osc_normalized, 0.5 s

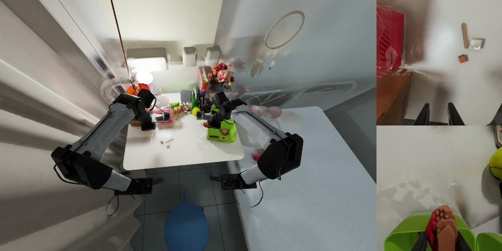R 334 -150 114, 9 29 -95, 97 -23 2, 33. L 313 187 152, 3 -7 -100, -98 -20 -2, 22. Camera 51 2 730, 41 -3 -91, -4 -100 2

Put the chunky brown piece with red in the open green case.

[-0.018, -0.238, 0.030, 0.003, 0.009, -0.013, 1.00, -0.127, -0.239, -0.248, 0.052, 0.078, 0.142, 0.52]
